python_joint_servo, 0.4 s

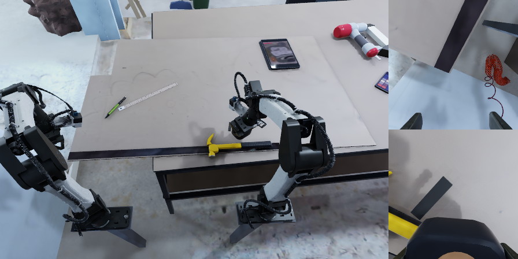R joints 6 95 65 -50 -6 -25, 324 -250 84, 17 13 -98, 51 -86 -3, 79. L joints 32 96 85 -80 0 94, 251 454 160, -1 -1 -100, -89 -46 1, 64. Camera -190 -22 888, 54 -3 -84, -4 -100 1
right.servo_j([0.097, 1.655, 1.139, -0.878, -0.108, -0.428])
right.gripper.move(0.079)
left.servo_j([0.554, 1.667, 1.479, -1.395, 0.003, 1.642])
left.gripper.move(0.064)

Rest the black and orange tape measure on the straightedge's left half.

right.servo_j([0.268, 1.634, 1.123, -0.843, -0.070, -0.263])
right.gripper.move(0.069)
